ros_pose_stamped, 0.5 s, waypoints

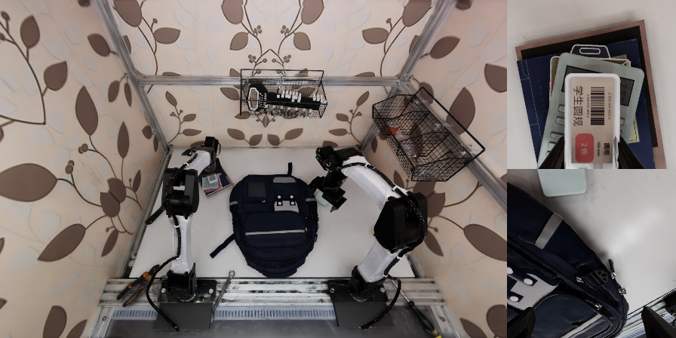R 291 -207 151, -7 6 -100, -75 -67 1, 92. L 516 283 61, 37 15 -92, 35 -94 -1, 39. Camera -140 68 880, 64 0 -77, 0 -100 0
right_pose: {position: {x: 0.2915, y: -0.2067, z: 0.1509}, orientation: {x: -0.912, y: 0.408, z: 0.043, w: 0.015}}
right_gripper: {position: 0.0922}
left_pose: {position: {x: 0.5162, y: 0.2826, z: 0.0607}, orientation: {x: -0.964, y: -0.172, z: -0.199, w: 0.040}}
left_gripper: {position: 0.0391}

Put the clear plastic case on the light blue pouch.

right_pose: {position: {x: 0.2915, y: -0.2068, z: 0.1509}, orientation: {x: -0.911, y: 0.409, z: 0.043, w: 0.015}}
right_gripper: {position: 0.0932}
left_pose: {position: {x: 0.5164, y: 0.2813, z: 0.0604}, orientation: {x: -0.965, y: -0.169, z: -0.198, w: 0.037}}
left_gripper: {position: 0.0286}
